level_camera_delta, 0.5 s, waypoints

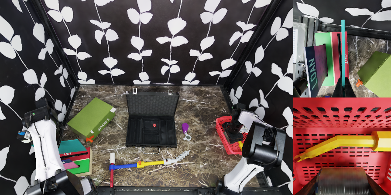R 495 855 411, 17 98 2, 12 0 -99, 65. L -407 672 288, -34 94 -1, -13 -3 99, 4. Camera 893, 1 77 64, 100 -1 0

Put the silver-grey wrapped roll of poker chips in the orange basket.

R502503501501500500459 L494516495496496501496
